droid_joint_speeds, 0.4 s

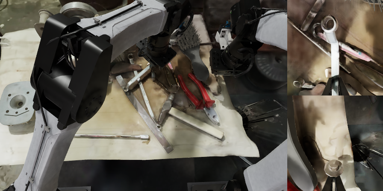R joints -5 104 68 -44 -2 -1, 356 -253 34, 16 2 -99, -6 -100 -3, 6. L joints -38 136 115 -62 -7 9, 400 -55 31, 18 2 -98, -71 -69 -14, 12. Camera 22 2 569, 43 -3 -90, -4 -100 2

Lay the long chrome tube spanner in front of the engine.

[-0.09, -0.75, -0.60, 0.39, -0.74, 0.65, 1.00, 0.00, -1.04, -1.34, 0.31, 0.09, 0.57, 1.00]
